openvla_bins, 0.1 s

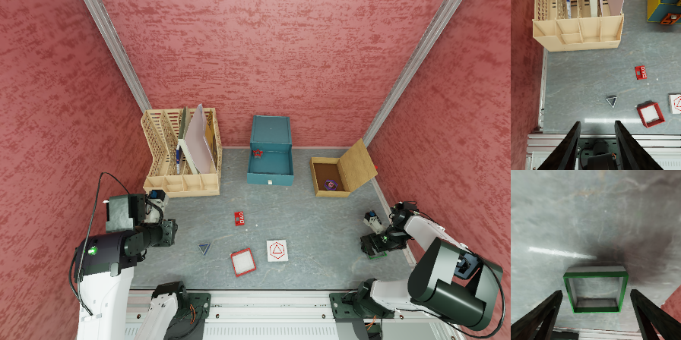R 471 306 752, 0 62 78, 98 -14 12, 91. L -268 177 579, -1 14 99, 100 0 1, 48. Camera 799, 1 -63 -78

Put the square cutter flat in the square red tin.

128 128 128 128 128 128 134 128 128 128 128 128 128 132
